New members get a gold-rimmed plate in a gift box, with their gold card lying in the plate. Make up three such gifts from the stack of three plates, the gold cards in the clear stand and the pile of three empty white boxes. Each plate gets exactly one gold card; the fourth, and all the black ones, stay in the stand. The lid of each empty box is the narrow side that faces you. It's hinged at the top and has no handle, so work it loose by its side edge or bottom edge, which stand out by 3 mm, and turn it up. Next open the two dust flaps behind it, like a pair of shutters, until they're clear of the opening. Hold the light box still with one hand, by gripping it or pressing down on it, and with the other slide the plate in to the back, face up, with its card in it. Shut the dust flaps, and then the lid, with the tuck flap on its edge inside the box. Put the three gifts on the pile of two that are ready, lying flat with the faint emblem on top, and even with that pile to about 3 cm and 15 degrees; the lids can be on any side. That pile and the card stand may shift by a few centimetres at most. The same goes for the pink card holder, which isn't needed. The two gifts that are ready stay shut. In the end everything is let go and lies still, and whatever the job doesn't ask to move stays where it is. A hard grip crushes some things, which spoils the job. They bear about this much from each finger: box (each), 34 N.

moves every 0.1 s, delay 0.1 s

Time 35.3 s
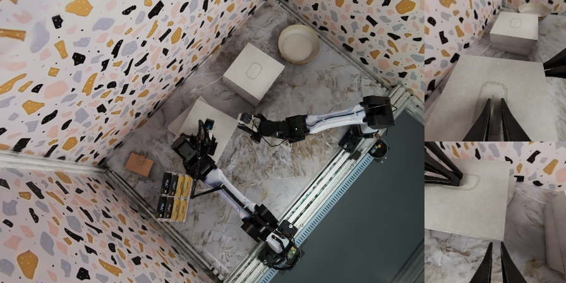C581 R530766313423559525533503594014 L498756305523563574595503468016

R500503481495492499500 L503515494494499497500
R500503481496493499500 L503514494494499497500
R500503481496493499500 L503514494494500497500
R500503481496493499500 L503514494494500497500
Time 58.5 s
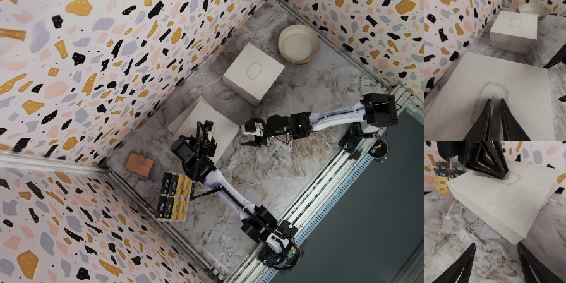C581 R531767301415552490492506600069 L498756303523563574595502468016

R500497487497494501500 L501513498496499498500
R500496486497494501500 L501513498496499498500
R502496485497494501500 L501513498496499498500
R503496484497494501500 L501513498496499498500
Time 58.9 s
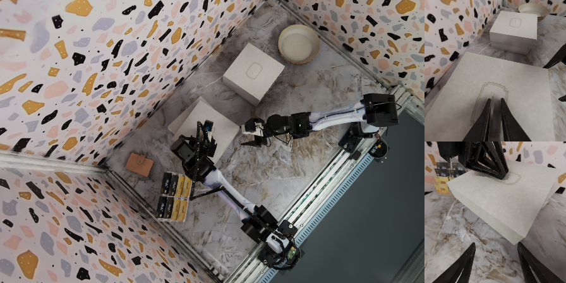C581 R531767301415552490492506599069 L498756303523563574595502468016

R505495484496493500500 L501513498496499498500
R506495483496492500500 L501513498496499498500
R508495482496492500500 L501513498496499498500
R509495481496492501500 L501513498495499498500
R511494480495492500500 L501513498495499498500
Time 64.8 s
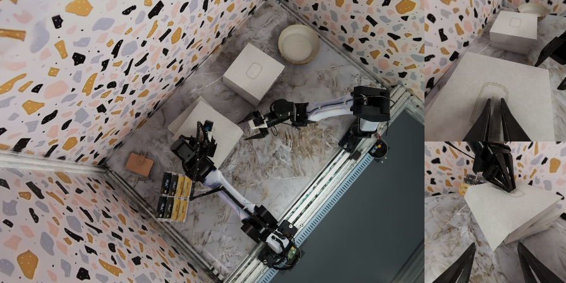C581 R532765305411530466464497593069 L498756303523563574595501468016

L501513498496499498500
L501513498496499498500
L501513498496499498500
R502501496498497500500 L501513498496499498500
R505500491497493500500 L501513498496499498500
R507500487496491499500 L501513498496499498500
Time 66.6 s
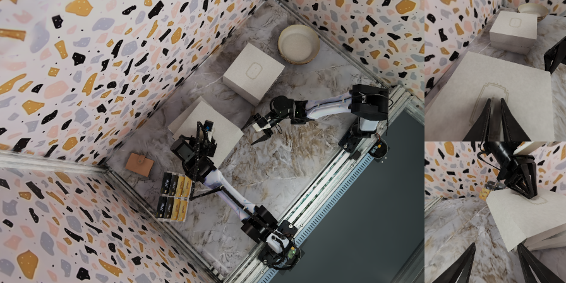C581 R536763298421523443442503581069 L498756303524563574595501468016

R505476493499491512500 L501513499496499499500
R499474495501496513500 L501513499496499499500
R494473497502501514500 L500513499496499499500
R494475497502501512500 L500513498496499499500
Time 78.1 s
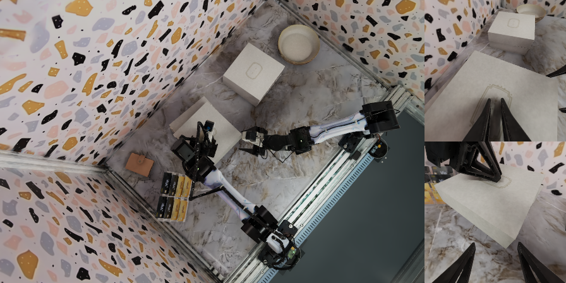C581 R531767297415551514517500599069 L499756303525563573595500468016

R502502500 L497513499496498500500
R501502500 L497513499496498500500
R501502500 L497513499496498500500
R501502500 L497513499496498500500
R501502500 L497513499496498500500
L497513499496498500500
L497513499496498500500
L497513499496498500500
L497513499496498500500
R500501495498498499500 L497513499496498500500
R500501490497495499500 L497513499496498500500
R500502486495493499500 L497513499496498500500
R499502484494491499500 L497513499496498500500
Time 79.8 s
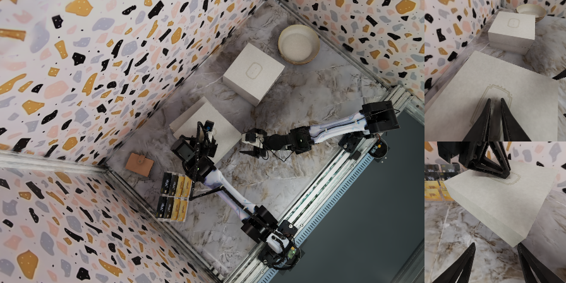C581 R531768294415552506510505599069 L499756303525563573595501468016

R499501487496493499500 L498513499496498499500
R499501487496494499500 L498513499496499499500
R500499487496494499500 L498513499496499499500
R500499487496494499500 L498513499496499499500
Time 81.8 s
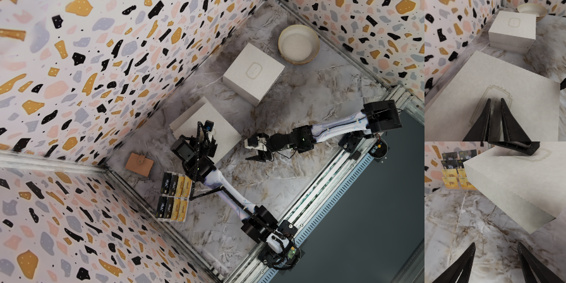C581 R536772286419557488495514599069 L498756303524563573595501468016

R499478505501504505500 L499513499496499499500
R498478510503506506500 L499513499496499499500
R498480509503506505500 L499513499496499499500
R498485512504507504500 L499513499496499499500
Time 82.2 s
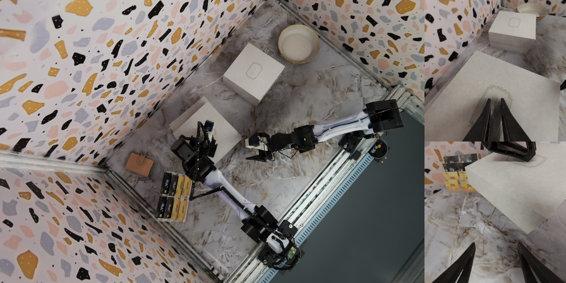C581 R536769287417556490497513599069 L498756303524563573595501468016

R499487513504508504500 L499513499496499499500
R499487514504508504500 L499513499496499499500
R499487514504508504500 L499513499496499499500
R499486514504508504500 L499513499496499499500
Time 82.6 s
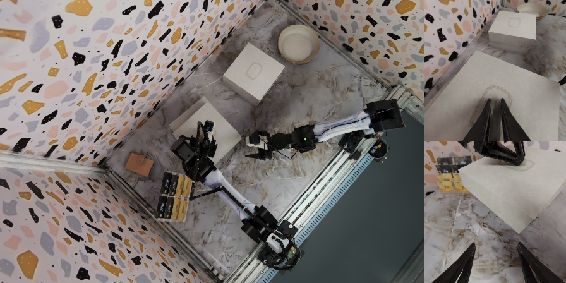C581 R536769290417555496502509600069 L498756303524563573595501468016

R499486515504508504500 L499513499496499499500
R499486513504508504500 L499513499496499499500
R499486510503506503500 L499513499496499499500
R499487508502505503500 L499513499496499499500
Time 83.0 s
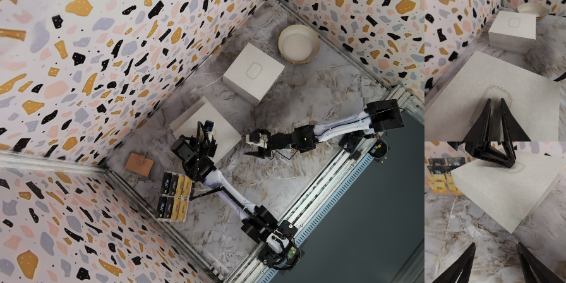C581 R536769293416555502506506600069 L498756303524563573595501468016

R500487505502503503500 L499513499496499499500
R500487505501503503500 L499513499496499499500
R500487504501503503500 L499513499496499499500
R500489503501502502500 L499513499496499499500
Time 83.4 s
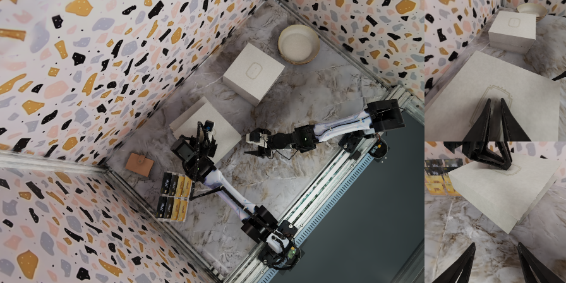C581 R536767293416553504508506600069 L498756303524563573595501468016

R500494502 L499513499496499499500
L499513499496499499500
L499513499496499499500
L499513499496499499500
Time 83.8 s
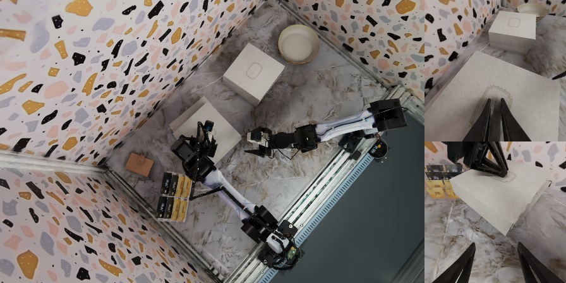C581 R536766294415552505509505599069 L498756303524563573595501468016

L499513499496499499500
L499513499496499499500
L499513499496499499500
L499513499496499499500
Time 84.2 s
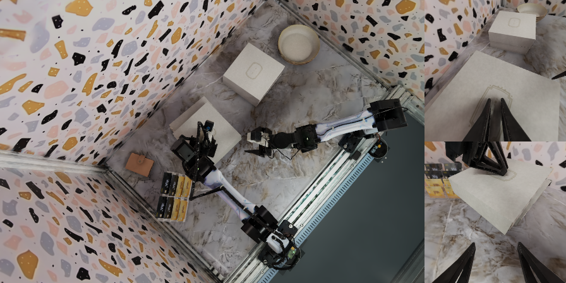C581 R536766294415553505509505599069 L498756303524563573595501468016

R499499499 L499513499496499499500
R499499499 L499513499496499499500
R499499499 L499513499496499499500
R499499502501495506500 L499513499496499499500
R500498506502490510500 L499513499496499499500
R502499508503485514500 L499513499496499499500
R502497512503483517500 L499513499496499499500
R498490511503482520500 L499513499496499499500
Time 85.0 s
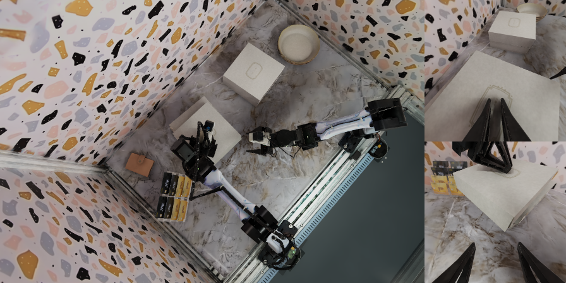C581 R538769296412548498499502600069 L498756303524563573595501468016

R496486506503480522500 L499513499496499499500
R492487500502484518500 L499513499496499499500
R491494496502488512500 L499513499496499499500
R491501495501492507500 L499513499496499499500
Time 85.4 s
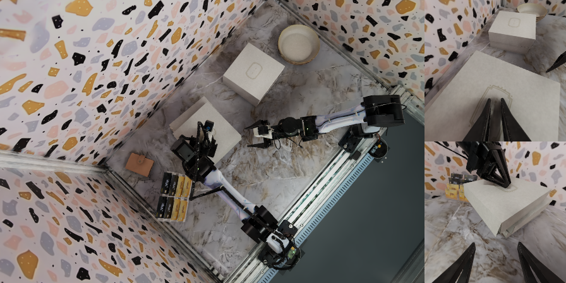C581 R536764299406533487486499599069 L498756303524563573595501468016

R491504497501494504500 L499513499496499499500
R490504499500496503500 L499513499496499499500
R491502501500497503500 L499513499496499499500
R494502503500498503500 L499513499496499499500
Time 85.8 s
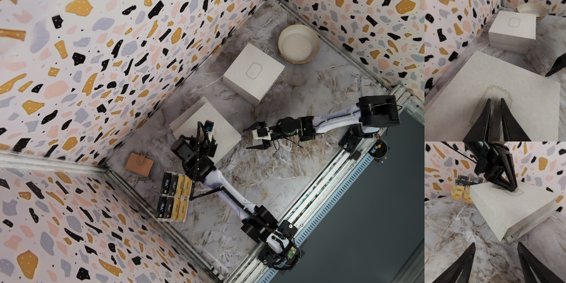C581 R534764297406531483481498598069 L498756303524563573595501468016

R496504504 L499513499496499499500
R496505504 L499513499496499499500
R497506504 L499513499496499499500
R497506504 L499513499496499499500
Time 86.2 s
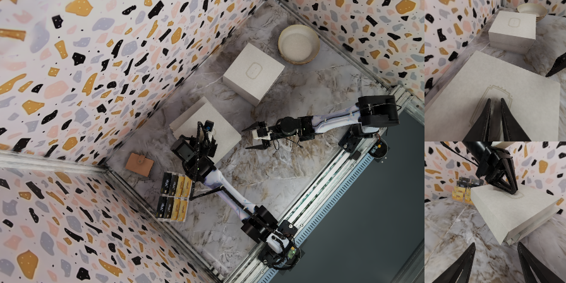C581 R534764297406529482480497598069 L498756303524563573595501468016

R498505503 L499513499496499499500
R498501501 L499513499496499499500
L499513499496499499500
L499513499496499499500
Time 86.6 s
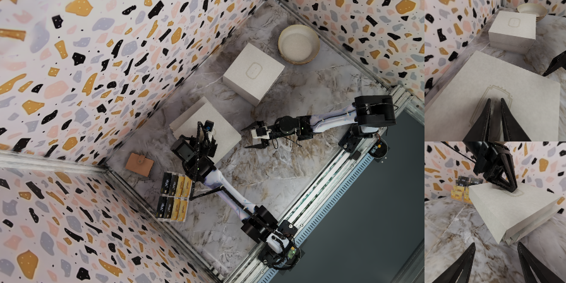C581 R534765298406529482480497598069 L498756303524563573595501468016

L499513499496499499500
L499513499496499499500
L499513499496499499500
L499513499496499499500
R502502496499497499500 L499513499496499499500
R503502491498494498500 L499513499496499499500
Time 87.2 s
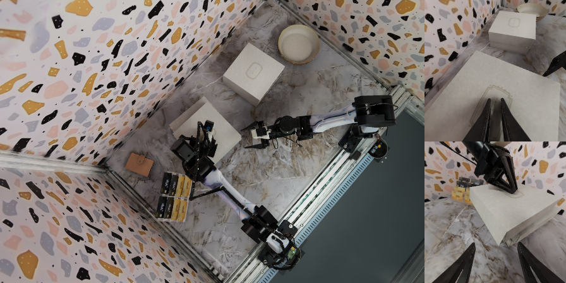C581 R533765297406528481480497598069 L498756303524563573595501468016

R503502491498495498500 L499513499496499499500
R504503489498494498500 L499513499496499499500
R505504489498494498500 L499513499496499499500
R505504488498493498500 L499513499496499499500
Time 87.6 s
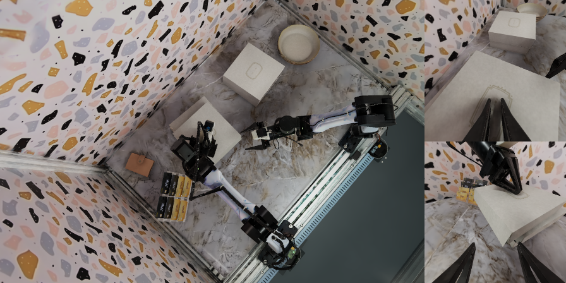C581 R534765295407528476474499597069 L498756303524563573595501468016

R505504490498494498500 L499513499496499499500
R504504493499496498500 L499513499496499499500
R503505495499498498500 L499513499496499499500
R502505495499498498500 L499513499496499499500
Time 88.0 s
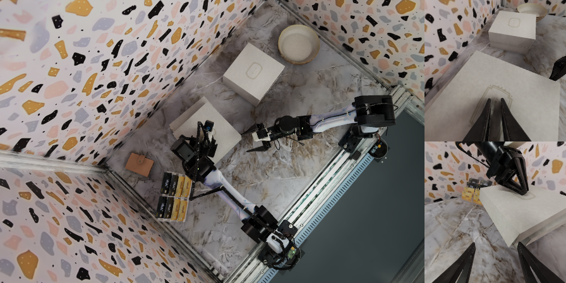C581 R534765293408528472470500596069 L498756303524563573595501468016

R500504493499497498500 L499513499496499499500
R500503491499496498500 L499513499496499499500
R501502490498495498500 L499513499496499499500
R502502491498495498500 L499513499496499499500
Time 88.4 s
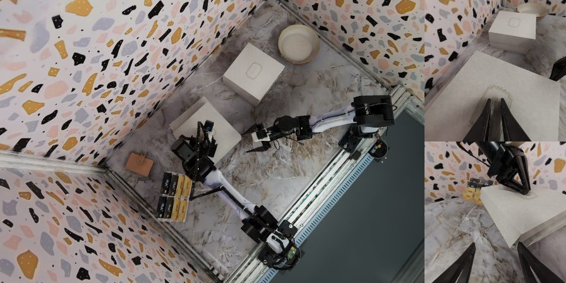C581 R534765293409528471469500595069 L498756303524563573595501468016

R502502491499495498500 L499513499496499499500
R502502491499496498500 L499513499496499499500
R502502491499496498500 L499513499496499499500
R502502491499496498500 L499513499496499499500
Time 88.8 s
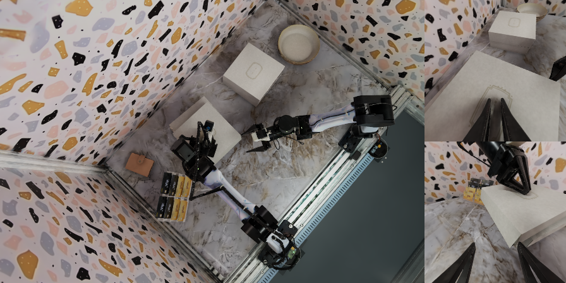C581 R534765293409528470469501595069 L498756303524563573595501468016

R502502492499497498500 L499513499496499498500
R502502494 L499513499496499498500
R502502494 L499513499496499498500
R502502495 L499513499496499498500
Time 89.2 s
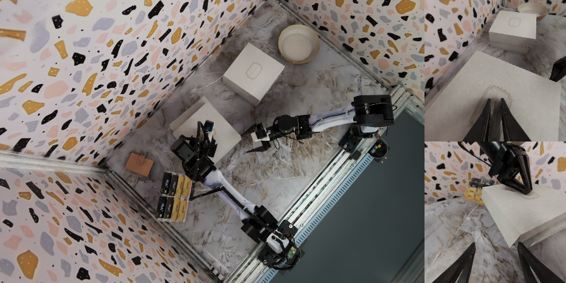C581 R534765292410529468467502595069 L498756303524564573595501468016

R502502495 L500513499496499498500
R502502496 L500513499496499498500
R501501497 L500513499496499498500
R501501497 L499513499496499498500
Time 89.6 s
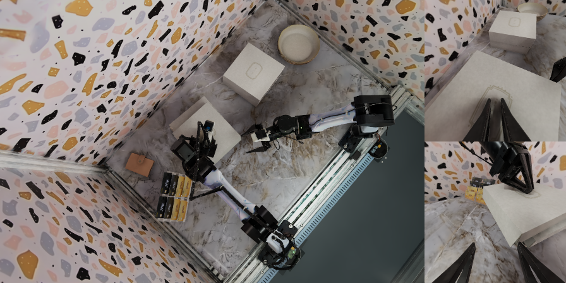C581 R534766292410529467466502594069 L498756303524564573595501468016

R501500498 L500513499496499498500
R499499503 L500513499496499498500
R498499506 L500513499496499498500
R498499506 L500513499496499498500
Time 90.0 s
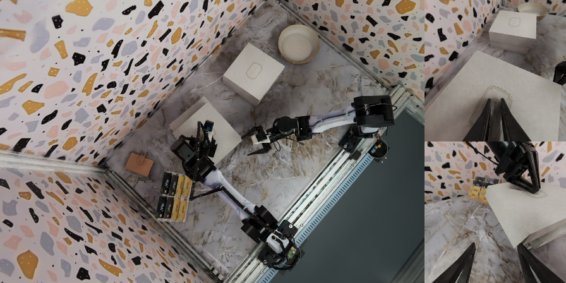C581 R535766290411530465464503593069 L498756303524564573595501468016

R499498504500501502500 L500513499496499498500
R500496501499499502500 L500513499496499498500
R500494499499498503500 L500513499496499498500
R500492496498496504500 L499513499496499498500
R500490495498495505500 L500513499496499498500
R500488494498495506500 L500513499496499498500
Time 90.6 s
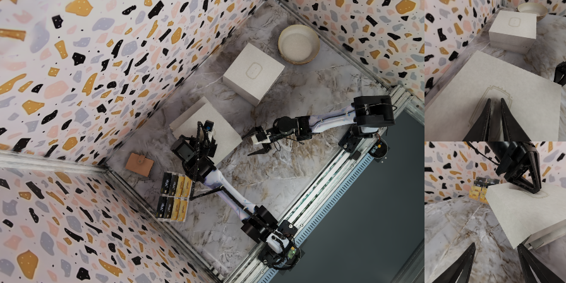C581 R535766289412529463463504593069 L498756303524564573595501468016

R500485493498494507500 L500513499496499498500
R500482493498494509500 L500513499496499498500
R499479492498494510500 L499513499496499498500
R499476491499494512500 L500513499496499498500
